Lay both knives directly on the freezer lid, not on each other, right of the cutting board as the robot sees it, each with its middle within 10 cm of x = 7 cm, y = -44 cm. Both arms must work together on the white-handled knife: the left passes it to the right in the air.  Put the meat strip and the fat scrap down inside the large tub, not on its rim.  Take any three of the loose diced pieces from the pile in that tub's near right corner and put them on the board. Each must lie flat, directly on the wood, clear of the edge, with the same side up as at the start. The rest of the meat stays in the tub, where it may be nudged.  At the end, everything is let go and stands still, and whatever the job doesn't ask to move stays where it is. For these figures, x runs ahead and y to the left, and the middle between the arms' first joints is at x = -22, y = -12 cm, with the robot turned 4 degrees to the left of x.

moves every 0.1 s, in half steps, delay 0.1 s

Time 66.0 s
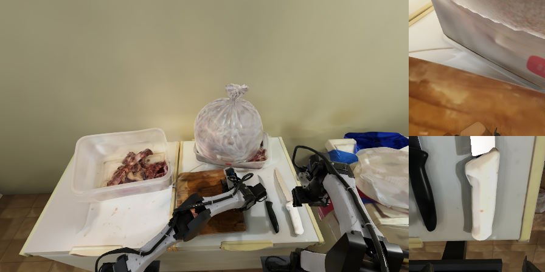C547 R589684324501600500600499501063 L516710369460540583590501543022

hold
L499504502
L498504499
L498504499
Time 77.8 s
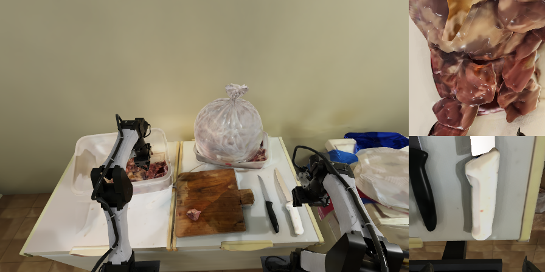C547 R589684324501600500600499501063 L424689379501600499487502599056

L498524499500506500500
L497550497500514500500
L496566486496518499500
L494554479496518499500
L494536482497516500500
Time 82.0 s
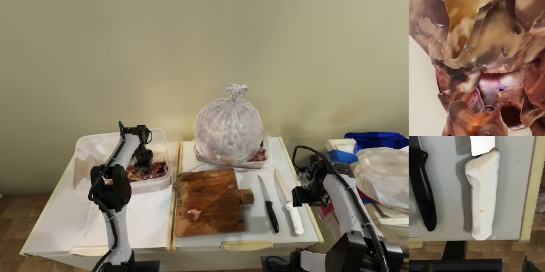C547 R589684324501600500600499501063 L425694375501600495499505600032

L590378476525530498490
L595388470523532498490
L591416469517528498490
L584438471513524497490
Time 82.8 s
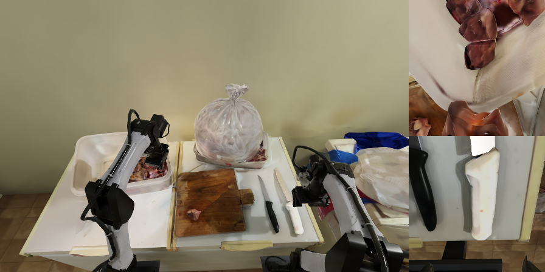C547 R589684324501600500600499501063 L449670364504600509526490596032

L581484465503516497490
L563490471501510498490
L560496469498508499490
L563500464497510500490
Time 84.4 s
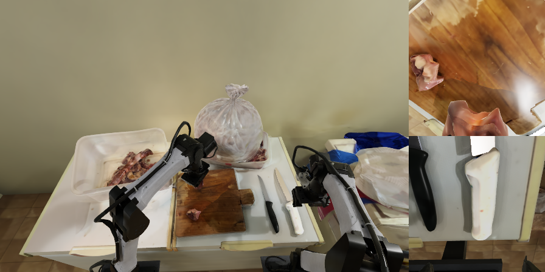C547 R589684324501600500600499501063 L488672343507600506556491583032

L568576468488514511490
L553568474488510511490
L552566475491510508490
L559564476494512508490
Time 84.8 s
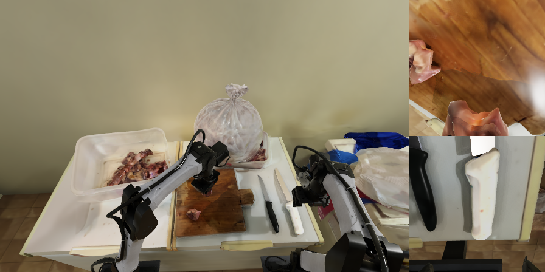C547 R589684324501600500600499501063 L496680339504600502562496578032

L569572466492514509490
L554566472492512509490
L556560479496510505490
L561556480497510503490
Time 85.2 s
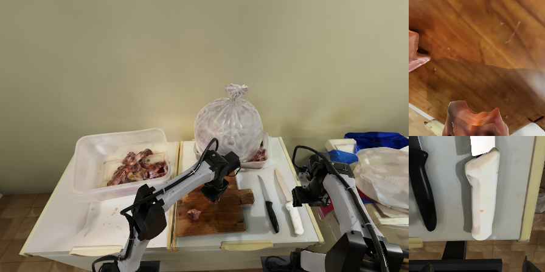C547 R589684324501600500600499501063 L504688334500600499568501573032

L566566474497512503490
L555560478496510505490
L537558484497506503490
L526554493
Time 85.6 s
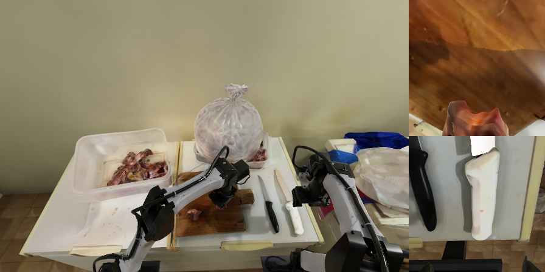C547 R589684324501600500600499501063 L511695331500600498573501569032

L522558492497502503490
L511562483494502508490
L510562485494502508490
L504560485494502508490
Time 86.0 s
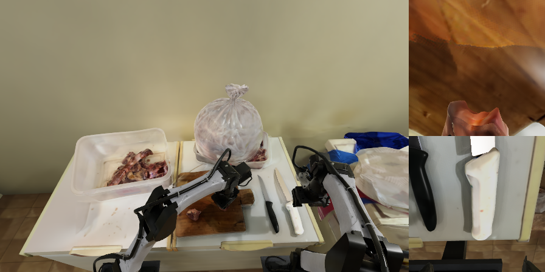C547 R589684324501600500600499501063 L514699331502600500573498568032

L503556487494500508490
L503554487494500508490
L505552488494500508490
L503554487494500508490
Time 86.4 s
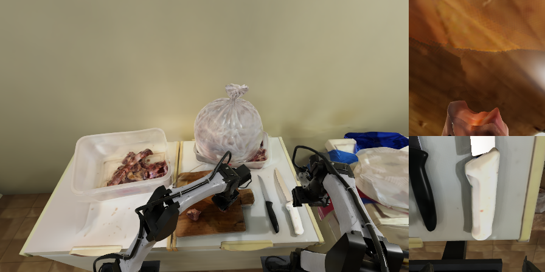C547 R589684324501600500600499501063 L514702331502600500573499568032

L503552487494500508490
L503544487494500508490
L503540487495500506490
L505536488495500506490
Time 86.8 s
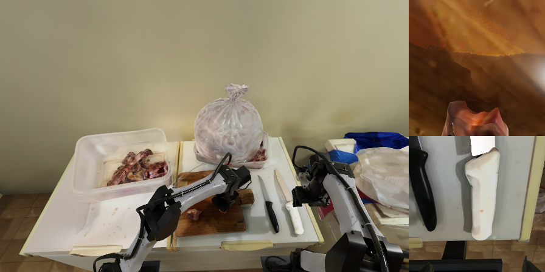C547 R589684324501600500600499501063 L514704331502600499573499568032

L503536487495500506490
L503532487495500506490
L503528490495500506490
L504518493
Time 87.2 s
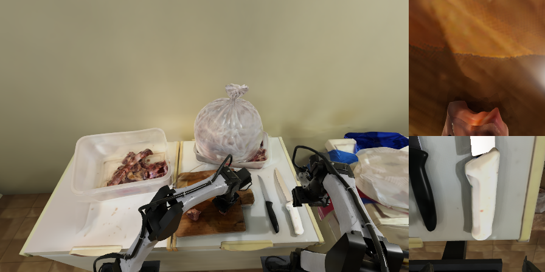C547 R589684324501600500600499501063 L514707330500600498574502568032

L504506498
L504498501
L504498501
L504498501
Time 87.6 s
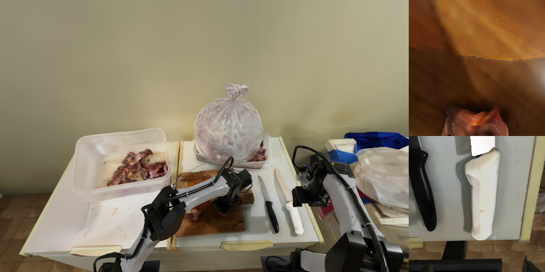C547 R589684324501600500600499501063 L514709330498600497573503568032

L504498501
L504498501
L504498501
hold
hold
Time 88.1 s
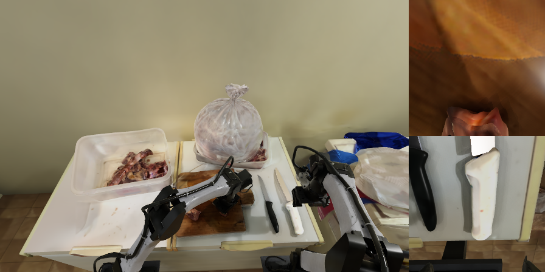C547 R589684324501600500600499501063 L515709330499600497573503568032

hold
hold
L500498500500500500522
L500498500500500500522
L500498500500500500518
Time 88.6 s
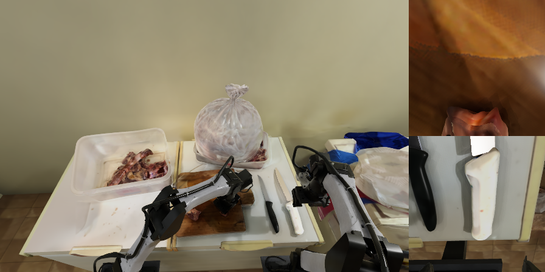C547 R589684324501600500600499501063 L515709330499600497573502568043

hold
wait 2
L497472500
L497446500
L492410504503496497500
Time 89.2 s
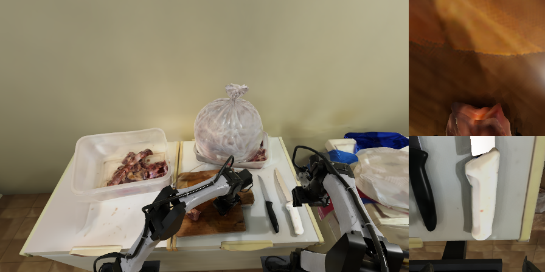C547 R589684324501600500600499501063 L515707329498600496573504568052

L482388506504492495500
L457380508505482494500
L436372515509472489500
L411376525510464488500
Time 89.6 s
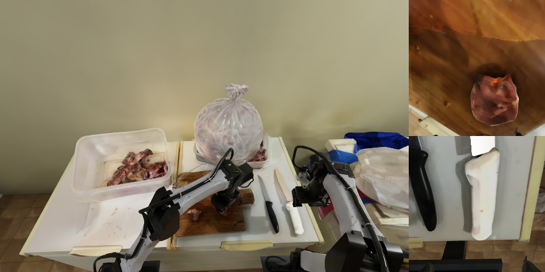C547 R589684324501600500600499501063 L511694328495600495571507570052

L392384533509458489500
L390422533505462494500
L398456532501466498500
L406474529500470500500
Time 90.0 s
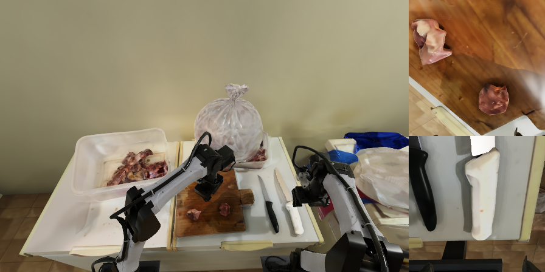C547 R589684324501600500600499501063 L497678334501600499556500583052

L408482530500472500500
L408480533501474498500
L410480537503476497500
L411482535503476497500
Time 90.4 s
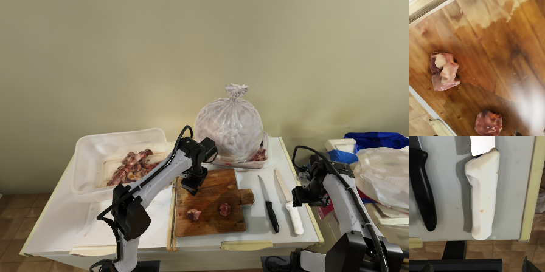C547 R589684324501600500600499501064 L483677340500600497542503591052

L411486535503478497500
L414486535504480498500
L414486535505482497500
L414486535505482497500
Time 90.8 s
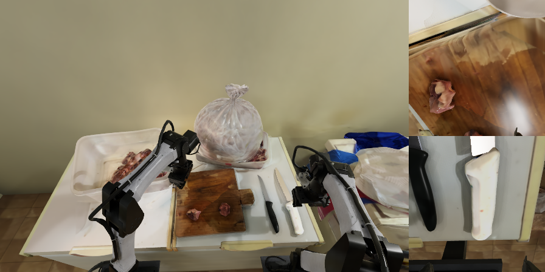C547 R589684324501600500600499501064 L470676348500600496528503596052

L413484537507482498500
L414484535507482498500
L415484536507482498500
L416484539507482498500
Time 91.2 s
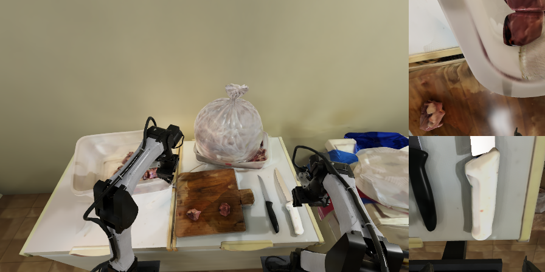C547 R589684324501600500600499501064 L456676354501600497516503599052

L417486543507480498500
L418490546507480498500
L419500545504480498500
L422518542497478500500
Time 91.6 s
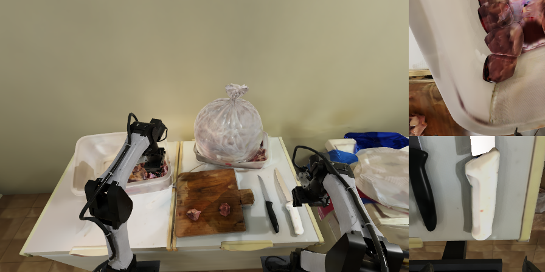C547 R589684324501600500600499501064 L443675362502600501502499600052

L428530537494476501500
L436536530492478501500
L455526520494482501500
L471526510496484499500
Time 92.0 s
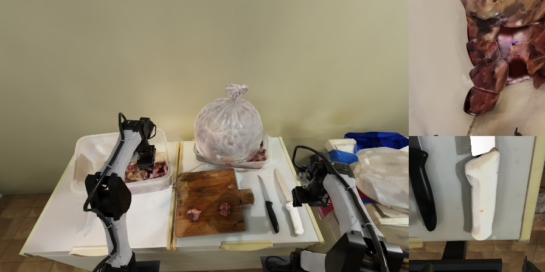C547 R589684324501600500600499501064 L433680369502600498490503599052

L483526504496486499500
L485532503496486499500
L484540500493486499500
L484538494492486501500
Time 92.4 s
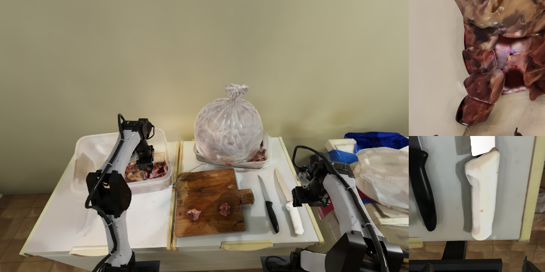C547 R589684324501600500600499501064 L431683370502600497485504599052

L485534493492488501500
L484530494493488499500
L484530494493488499500
L484532494493490499500
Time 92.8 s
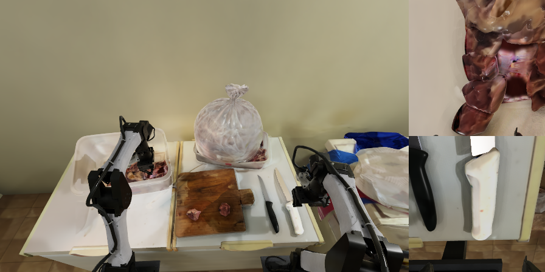C547 R589684324501600500600499501064 L430686370503600494481506598052

L487530494492490501500
L488524493494492501500
L488518493494494501500
L488512493
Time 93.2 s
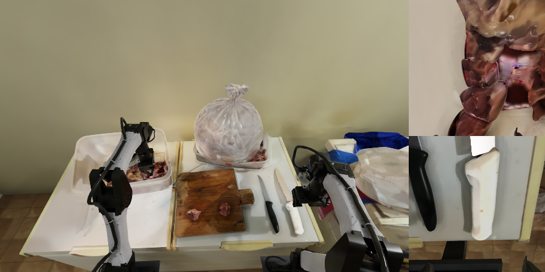C547 R589684324501600500600499501064 L430689371503600493478508597052

L488510493
L488510495
L488510495
L491510492
L495506493
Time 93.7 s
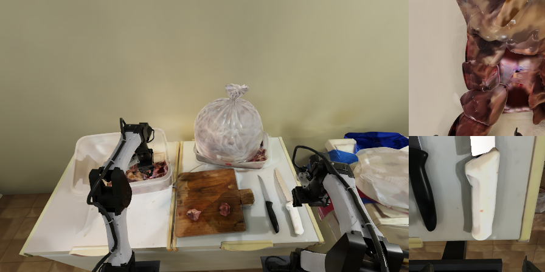C547 R589684324501600500600499501064 L429690370503600492477509597052

hold
hold
hold
L494522501
L490546500
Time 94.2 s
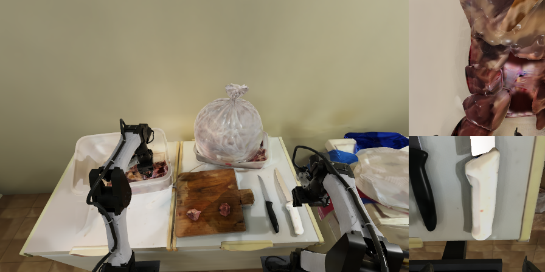C547 R589684324501600500600499501064 L429691370503600491476509597052

L489556494
L492548491
L495536493
L495526496
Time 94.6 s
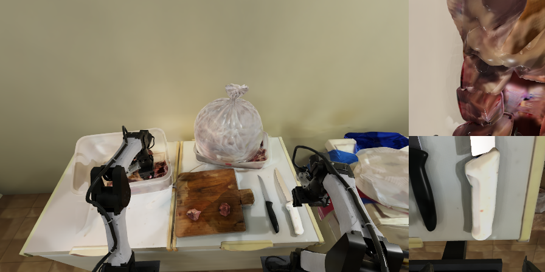C547 R589684324501600500600499501064 L427702370503599490475510596052

L497516497
L497512497
L500512497
L498512499
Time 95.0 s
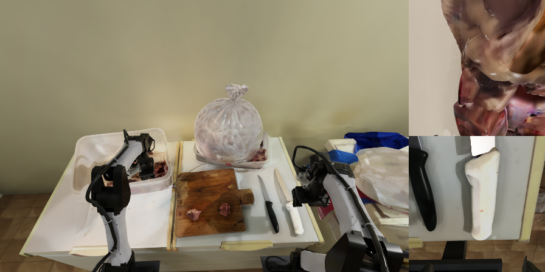C547 R589684324501600500600499501064 L427706369503599490474510596052

L498510499
L498512499
L500512497
L500508497
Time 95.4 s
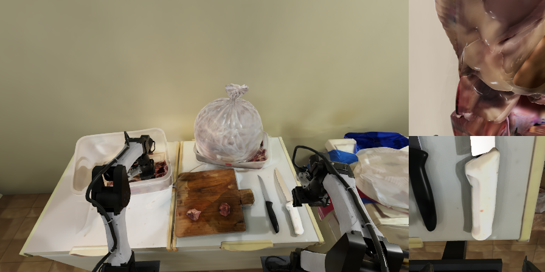C547 R589684324501600500600499501064 L427708369503600491474510596052

hold
hold
hold
L502500494503504500487
L502498491504504501487
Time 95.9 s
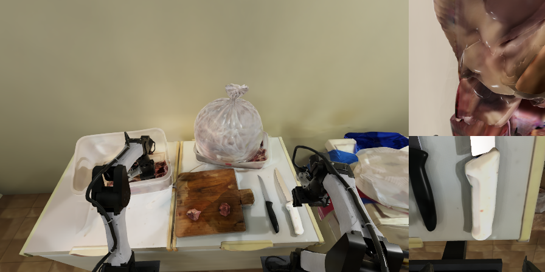C547 R589684324501600500600499501064 L427709369503600492474509596049

L504498485502504501493
L504498483
L503502484
L501506486492502501500
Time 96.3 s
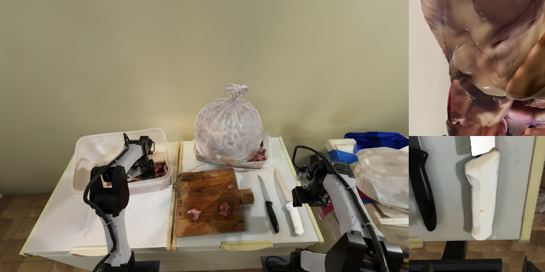C547 R589684324501600500600499501064 L426709370503600496474505597040

L500512487490502500500
L500516490488502498500
L502516491488502498500
L505516491488504498500
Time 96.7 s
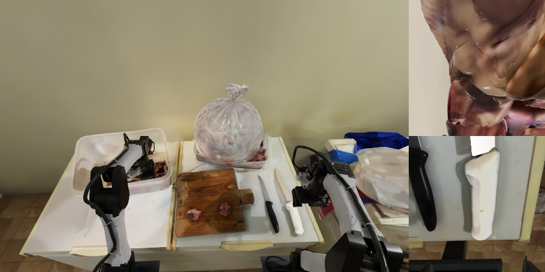C547 R589684324501600500600499501064 L426709370503600495475505597040

L503516490490504500500
L503516490490502500500
L503516490490502500500
L503516490490502500500
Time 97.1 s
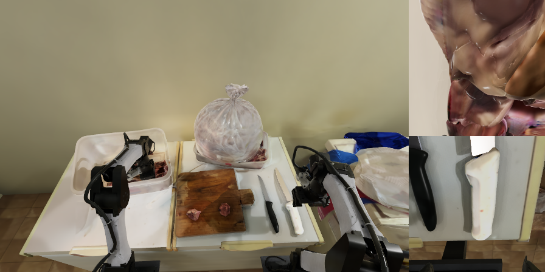C547 R589684324501600500600499501064 L426709370503600495475506597040

L503516490493502499500
L503516490493502499500
L503516490493502499500
L502516491493502499500
L502516491493502499500
L502516491493502499500
L502516491494502501500
L502516491494502501500
L503516490493502499460
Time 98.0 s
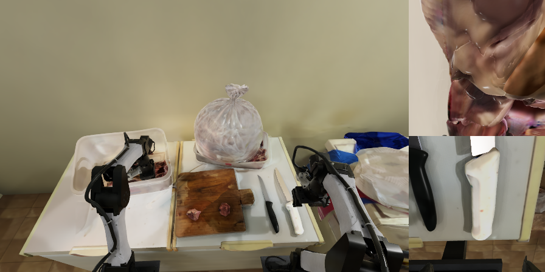C547 R589684324501600500600499501064 L426709370503600494475507597040

L503516490493502499460
L502516491494502501469
L502516491494502501469
L502516491494502501469
L501510496
L499504502
L497480510497500500490
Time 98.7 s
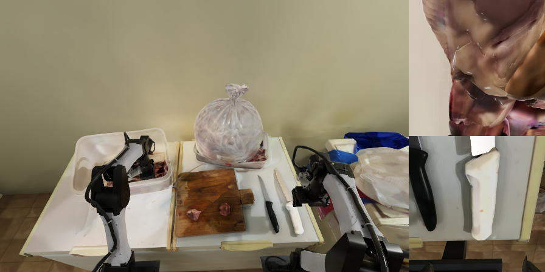C547 R589684324501600500600499501064 L426709370503600493475508597032

L496458520
L495416527511504499490
L494380539524506499490
L493344543540516499490
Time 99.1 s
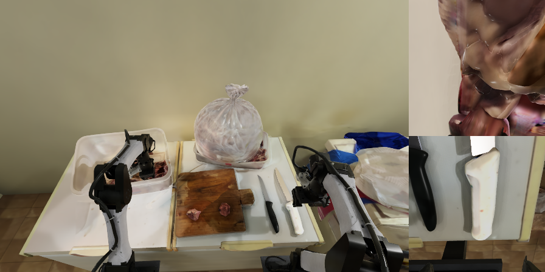C547 R589684324501600500600499501064 L426706369503599486476514596032

L495324537546526501490
L497350526541522500490
L509342518540528502490
L520338501534534502490
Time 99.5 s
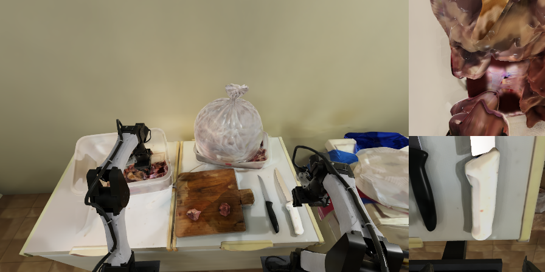C547 R589684324501600500600499501064 L426690373503600496486504599031

L540356492532536503490
L564376483533538501490
L575396469529536503490
L550416477524524502490
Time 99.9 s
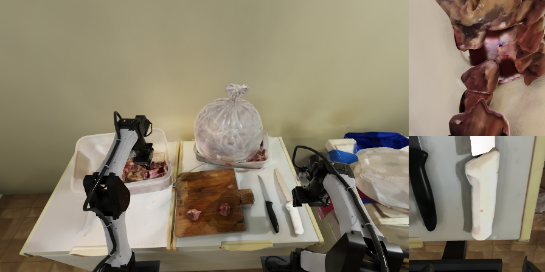C547 R589684324501600500600499501064 L433676370503600502503497600031

L547436469517520501490
L553450461514518501490
L569454451513522500490
L553450464516516500490
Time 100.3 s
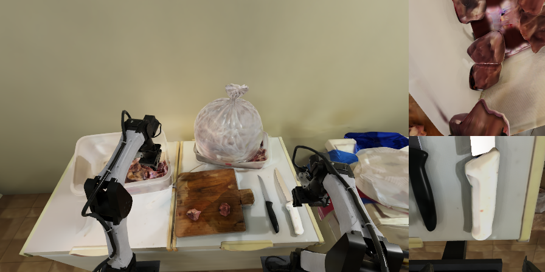C547 R589684324501600500600499501064 L442674365504600503516497599031

L551448467517514498490
L555452462515516497490
L571454455515520497490
L554452467517514496490
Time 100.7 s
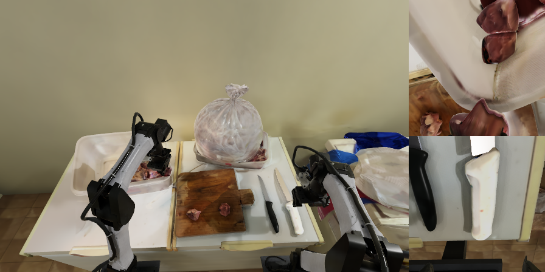C547 R589684324501600500600499501064 L452673359504600501527498596031

L552450468517512496490
L558452465515512494490
L573454456515516494490
L555454465515510494490
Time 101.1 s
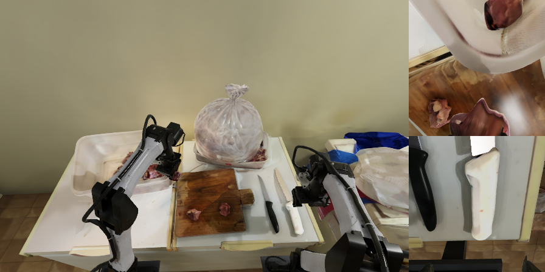C547 R589684324501600500600499501064 L462673353504600500537499593031

L551456464515510494490
L555460462514512493490
L568466455514518493490
L551464467514512493490
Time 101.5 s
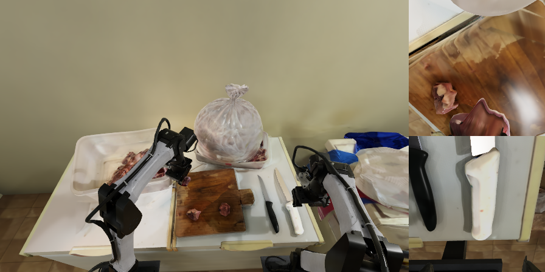C547 R589684324501600500600499501064 L472673347503600499546499589031

L548478470511512493490
L550492471509514495490
L562504463507518495490
L547498471507514495490
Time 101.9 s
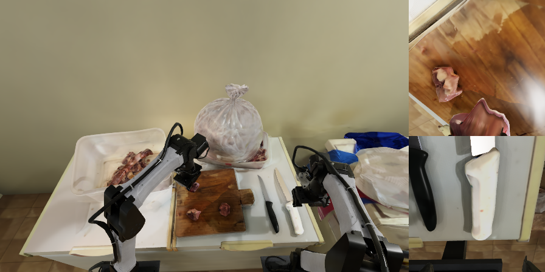C547 R589684324501600500600499501064 L481675341503600499555499583031

L541514479504512498490
L539532481502514501490
L547550474499520504490
L535532480500516503490
